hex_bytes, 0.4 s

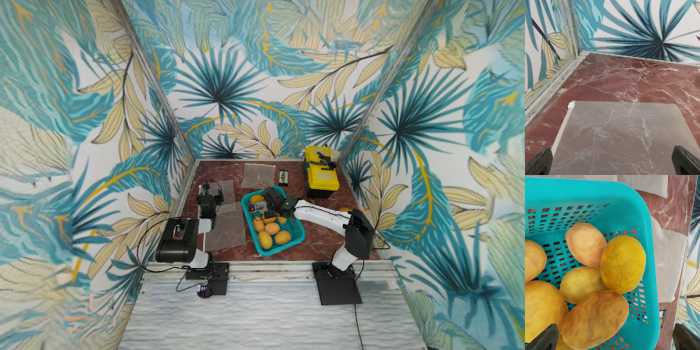R 25 752 403, -34 77 54, -12 -60 79, 88. L -294 786 489, -26 30 92, 96 1 27, 93. Camera 905, 1 78 62, 100 -2 0

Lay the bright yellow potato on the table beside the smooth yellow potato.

7FF7FC7FF7F68007F60D1800800800800800800000
